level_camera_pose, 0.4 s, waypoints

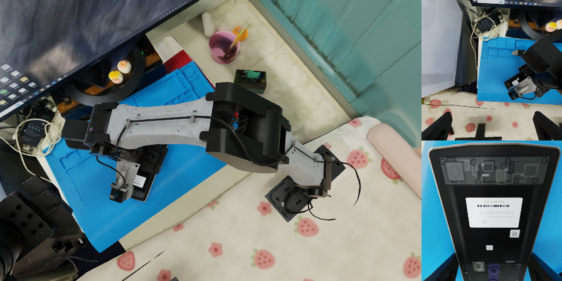R -166 683 136, 4 100 -1, -95 4 32, 79. L -266 400 3, -30 87 38, 78 -1 63, 95. Camera 868, 0 97 26, 100 0 0
R458671284504600499405504532079 L434600251470587538578499563095

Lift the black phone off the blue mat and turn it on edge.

R460659284482597485413491548065
